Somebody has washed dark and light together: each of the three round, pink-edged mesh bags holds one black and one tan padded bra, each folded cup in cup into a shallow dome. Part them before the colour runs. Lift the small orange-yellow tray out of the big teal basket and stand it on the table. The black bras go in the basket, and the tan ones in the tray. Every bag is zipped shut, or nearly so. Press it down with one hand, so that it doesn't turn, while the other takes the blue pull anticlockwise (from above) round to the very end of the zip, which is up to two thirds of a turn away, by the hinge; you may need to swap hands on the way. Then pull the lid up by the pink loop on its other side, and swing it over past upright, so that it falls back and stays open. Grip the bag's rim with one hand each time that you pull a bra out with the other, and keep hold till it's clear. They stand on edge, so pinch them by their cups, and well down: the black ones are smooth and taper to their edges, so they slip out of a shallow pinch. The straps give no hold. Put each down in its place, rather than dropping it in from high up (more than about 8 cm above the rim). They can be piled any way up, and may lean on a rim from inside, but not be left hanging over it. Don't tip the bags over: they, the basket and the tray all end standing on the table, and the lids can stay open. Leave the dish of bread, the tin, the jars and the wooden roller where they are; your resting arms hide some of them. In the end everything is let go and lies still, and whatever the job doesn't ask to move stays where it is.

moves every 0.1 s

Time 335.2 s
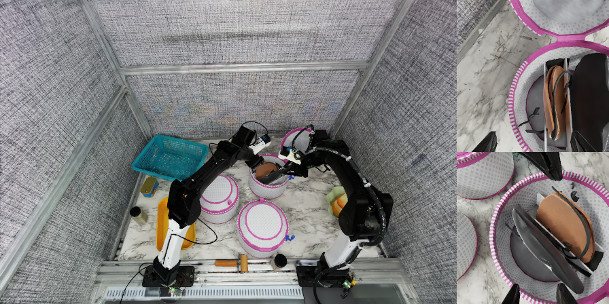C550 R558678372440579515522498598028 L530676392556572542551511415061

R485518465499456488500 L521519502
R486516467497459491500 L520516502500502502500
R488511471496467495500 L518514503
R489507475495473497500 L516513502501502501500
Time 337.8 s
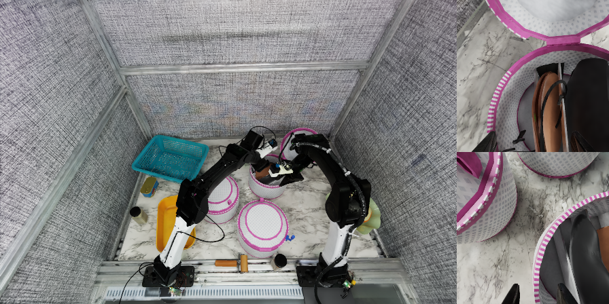C550 R552686363450585484471501596028 L538683393555573541548512413061

L499498499
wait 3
R499510502502499500500 L505509503501499499500
R498522505503498501500 L510519506502498498500
R499527502 L512533506
R499526502502499501500 L513541506501498499500
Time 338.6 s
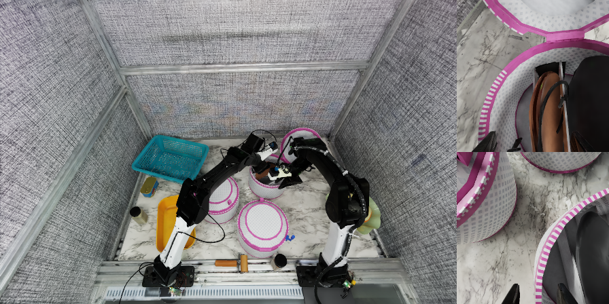C550 R552692362450585483471502596028 L539688393555572542548513413061

R499516502502499501494 L512540506500499500500
R499508503502499501494 L510536507499498500500
R499502503 L507533506
R499502501 L504535504496498502500
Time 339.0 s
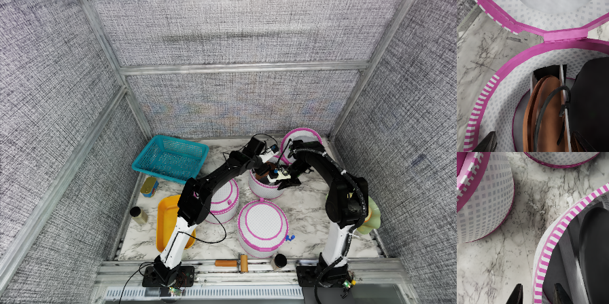C550 R552695363450585484470501596023 L541692394556570543548515414061

L503532502496499502500
L503529501496499502500
L502526501496499502500
L502526501496499502500
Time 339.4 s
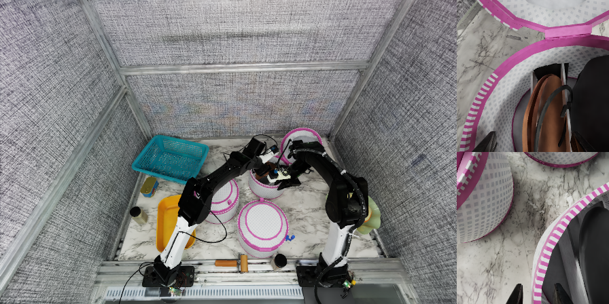C550 R552695363450585484470501596023 L541693394556570544548515414061

L502526501496499502500
L502526501496499502500
L501524500496499502500
L501515500497499501500
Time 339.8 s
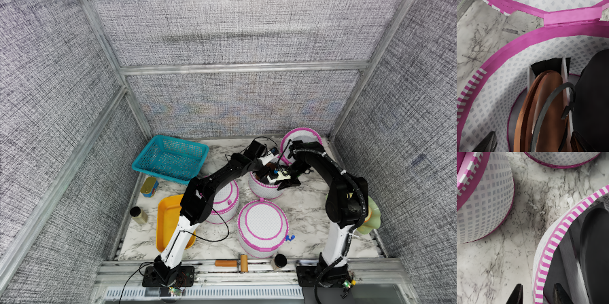C550 R552696362450585484470500595023 L542698394555572542548514414061

L500507499
L497505500
L497505500
L497505500
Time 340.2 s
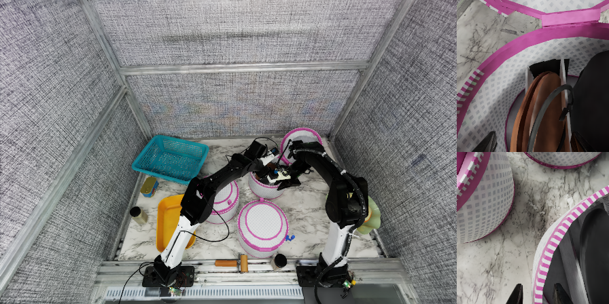C550 R552696362449585484470500595023 L543698394555572542549513414061

L498505500
L498505499
L499505499
L499505499
L499505499
L499505499
R500499500500500500478 L498503498499500501460
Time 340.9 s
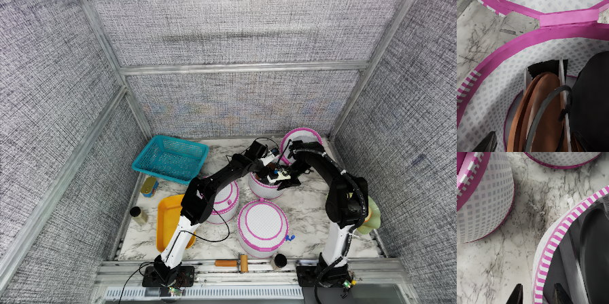C550 R552696362449585484470500595016 L543699394555572542549513414052

R500499500500500500478 L498502498499500501460
R500500500500500500492 L499494499500500501460
R501500503501501500494 L499488500501500500476
R501500503501500500494 L499484501502500499479
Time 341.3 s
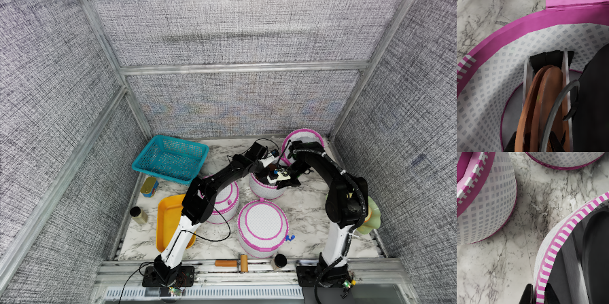C550 R551695362450585482469501595007 L543701393554574540549511413022

R501500503501500500494 L500484501502500499479
R501500503 L500484502502500499479
R501500503 L500484502
R500500503 L500484502503500499490
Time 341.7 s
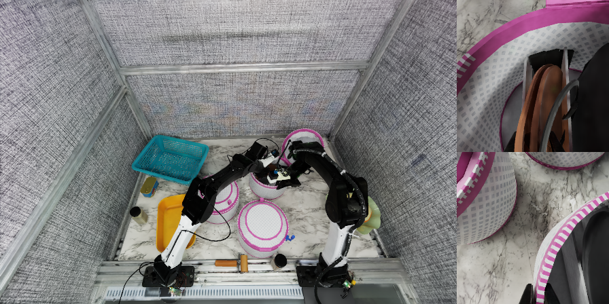C550 R551695362450585482469502595007 L543701393553575540549511413022

R500500503 L500483502503501498490
R500500503 L500484502503501498490
R500500503 L500484502503501498490
R500500503 L500484502503500498490
R500499503 L500485502503500498490
R500499502 L500485502503500498490
R500500502 L500485502503500498490
R500499502 L500485502503500498490
R500499502 L501486502503500498490
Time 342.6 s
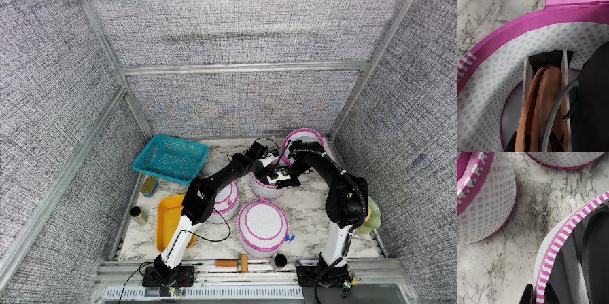C550 R551695362450585483469501595007 L542700393553575540549511414022

L502488502503501498490
L502493502
L503497501
L503499501
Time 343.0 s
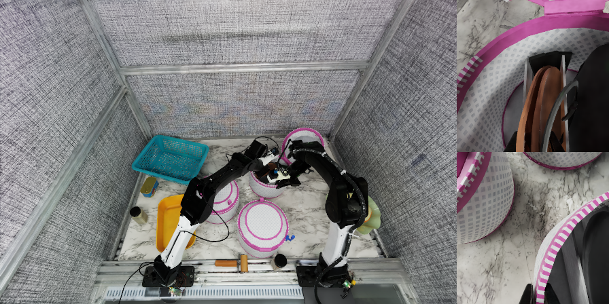C550 R551695362449585484469500595007 L542698393554574541549512414022

L503500501
L503500501
L503500501
L502500500
